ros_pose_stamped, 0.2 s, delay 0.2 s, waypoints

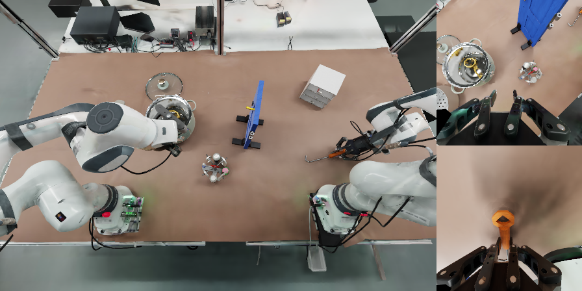R 229 -609 18, -13 49 -86, -96 -26 0, 20. L 185 199 290, 18 -16 -97, -66 -75 -1, 43. Camera -51 22 935, 35 1 -94, 0 -100 -1
right_pose: {position: {x: 0.2292, y: -0.6091, z: 0.0184}, orientation: {x: -0.767, y: 0.586, z: 0.208, w: 0.158}}
right_gripper: {position: 0.0200}
left_pose: {position: {x: 0.1855, y: 0.1994, z: 0.2904}, orientation: {x: 0.928, y: -0.353, z: 0.115, w: 0.040}}
left_gripper: {position: 0.0432}

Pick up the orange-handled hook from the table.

right_pose: {position: {x: 0.2382, y: -0.6086, z: 0.0885}, orientation: {x: -0.767, y: 0.586, z: 0.209, w: 0.158}}
right_gripper: {position: 0.0010}
left_pose: {position: {x: 0.1860, y: 0.1991, z: 0.2904}, orientation: {x: 0.928, y: -0.354, z: 0.114, w: 0.040}}
left_gripper: {position: 0.0435}
